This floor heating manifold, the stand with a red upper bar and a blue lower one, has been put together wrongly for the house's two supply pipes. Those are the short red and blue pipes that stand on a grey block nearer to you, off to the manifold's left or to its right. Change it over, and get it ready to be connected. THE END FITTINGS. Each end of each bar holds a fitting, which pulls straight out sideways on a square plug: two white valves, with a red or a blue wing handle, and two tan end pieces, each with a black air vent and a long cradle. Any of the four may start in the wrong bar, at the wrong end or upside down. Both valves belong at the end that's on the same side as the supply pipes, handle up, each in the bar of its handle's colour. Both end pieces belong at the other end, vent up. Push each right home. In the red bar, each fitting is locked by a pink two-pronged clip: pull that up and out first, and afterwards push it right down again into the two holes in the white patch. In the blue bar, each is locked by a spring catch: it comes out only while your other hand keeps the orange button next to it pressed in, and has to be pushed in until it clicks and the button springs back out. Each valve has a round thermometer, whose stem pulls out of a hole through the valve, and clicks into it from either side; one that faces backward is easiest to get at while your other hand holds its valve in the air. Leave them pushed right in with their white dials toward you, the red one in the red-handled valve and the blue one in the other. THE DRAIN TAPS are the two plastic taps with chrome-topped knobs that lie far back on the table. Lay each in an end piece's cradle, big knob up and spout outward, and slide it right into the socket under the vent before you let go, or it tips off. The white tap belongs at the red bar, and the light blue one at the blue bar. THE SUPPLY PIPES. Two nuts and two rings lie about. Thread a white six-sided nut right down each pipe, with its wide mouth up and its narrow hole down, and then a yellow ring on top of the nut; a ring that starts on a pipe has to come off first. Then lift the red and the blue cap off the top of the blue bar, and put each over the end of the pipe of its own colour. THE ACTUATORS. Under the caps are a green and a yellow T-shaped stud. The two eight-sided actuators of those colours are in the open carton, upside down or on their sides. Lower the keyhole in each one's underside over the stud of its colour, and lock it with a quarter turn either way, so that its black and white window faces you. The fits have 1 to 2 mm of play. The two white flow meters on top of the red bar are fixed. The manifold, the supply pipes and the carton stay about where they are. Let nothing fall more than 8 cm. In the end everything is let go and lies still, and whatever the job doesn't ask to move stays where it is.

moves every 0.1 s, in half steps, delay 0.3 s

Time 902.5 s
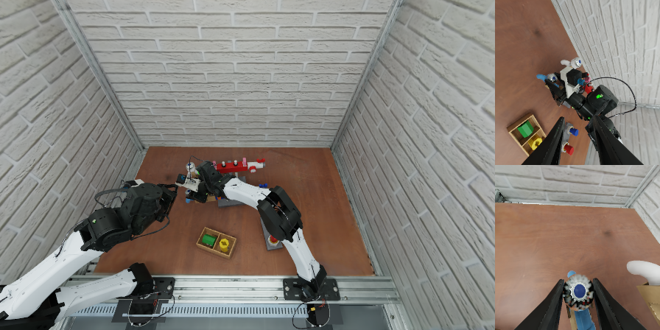C550 R433692372424562519514487598038 L437646345516553583546422541038

R533504501495506489490
R533504501495508489490
R529502501497506490490
R526504501497506490490
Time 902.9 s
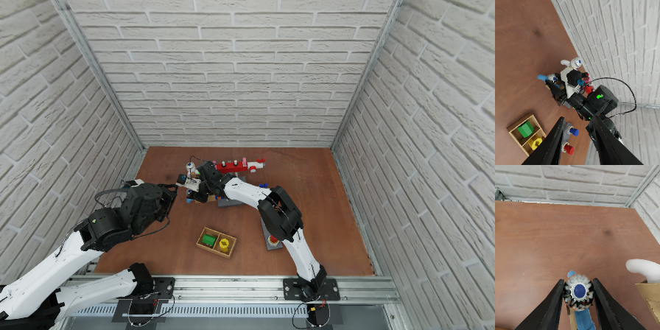C550 R434692372425563519513487598038 L437646345516553583546422541038

R514500503500504496490
R504502500
R504502500
R504502500
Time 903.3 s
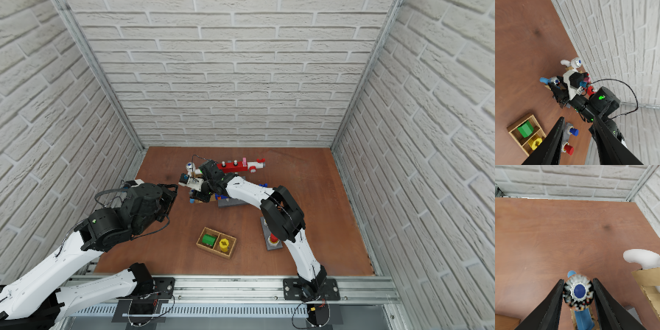C550 R437692372427565519514488598038 L437646345516553583546422541038

R504502500
R503502501
R503504501
R503504501
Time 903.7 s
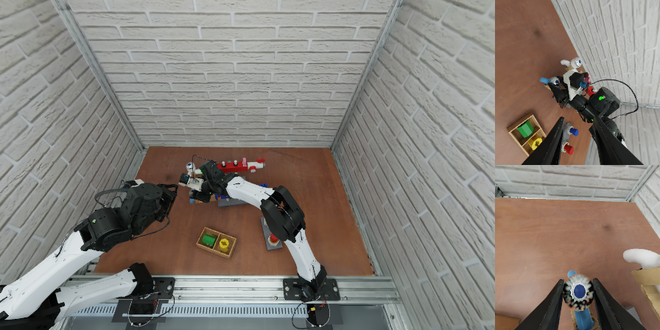C550 R437692372427565519514488598038 L437646345516553583546422541038

R503504501
R503504501
R503504501
R503504501499502498519 L495498484499496503500
R503502501499502498519 L489494467498494504500
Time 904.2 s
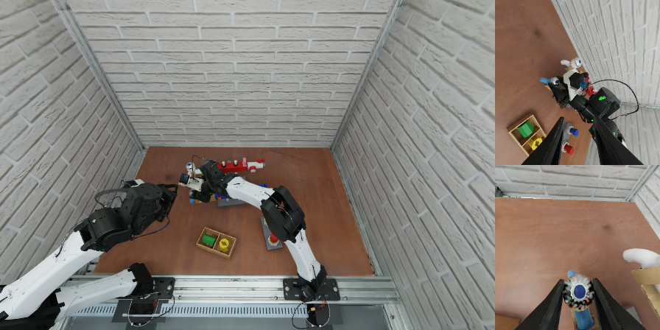C550 R437692372427566519515487598038 L437646345516553583546422541038

R501502502499500498517 L478484448500488507500
R486490499500496507500 L466470436502484508500
R491470489502492511500 L476464445505490501500
R503456482502492511500 L489466458505496497500
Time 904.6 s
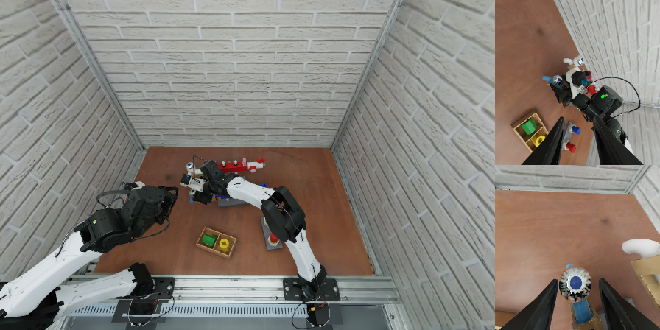C550 R441695373432570522518487597056 L438647341516556582548424543038

R524442474501490509500 L488478479505494497500
R539432472499490510500 L487484494504492500500
R541430452498496501500 L487490501504492500500
R536440429499502494500 L490490503504494502500
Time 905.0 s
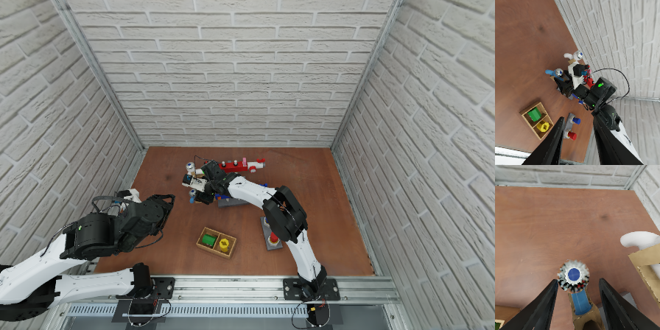C550 R443692372432570522518487597056 L438642333518554582547422541038

R535486399489510474500 L495488503
R537530379480516459500 L495488503
R546574372468520447500 L497490502
R561604372461526439500 L497496502
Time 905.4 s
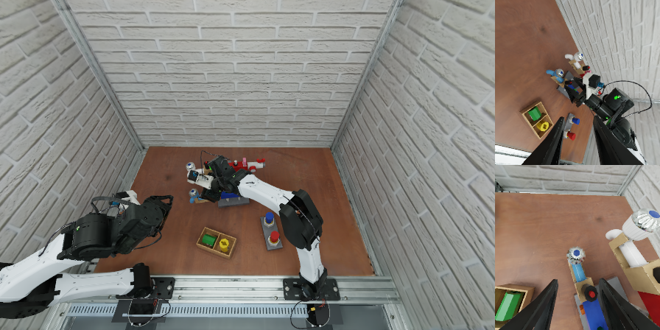C550 R452680365434571525520484597056 L436642332517554582546422542038

R564604382460526442500 L498498501
R557592389464526449500
R542584400472524461500
R533584408479522469500
